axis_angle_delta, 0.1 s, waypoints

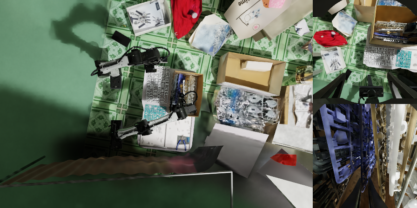R 440 -34 115, 3 11 -99, 99 -15 1, 14. L 277 264 317, 48 0 -88, 0 -100 0, 94. Camera 199 19 1985, 5 -1 -100, 100 -1 5

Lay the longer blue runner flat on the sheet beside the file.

right position: -3.0 0.0 7.0; rotation: 0.04 -1.00 -0.03 5.6; gripper: 0.0
left position: 0.0 0.0 0.0
